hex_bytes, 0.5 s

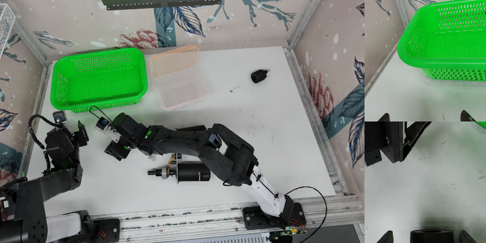R -267 795 309, -74 65 15, 34 18 92, 66. L -420 751 362, -38 38 85, 93 17 34, 70. Camera 847, -1 89 45, 100 1 0

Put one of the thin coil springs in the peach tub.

9AD85D6B972A9E98AF4B17BC8EA73268F6F3B5740F
